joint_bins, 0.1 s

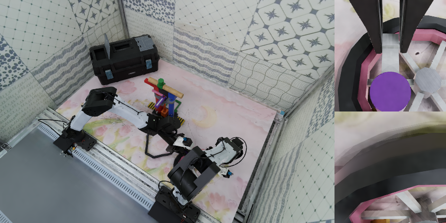R joints -18 87 48 -59 -23 70, 216 -305 51, -1 41 -91, -100 0 1, 14. L joints -61 128 80 10 23 18, 216 -225 47, -1 -82 -57, -100 0 2, 16. Camera -131 -339 964, 46 30 -84, 54 -84 0

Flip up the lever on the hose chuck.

132 126 128 127 129 132 32 128 128 128 128 128 128 0
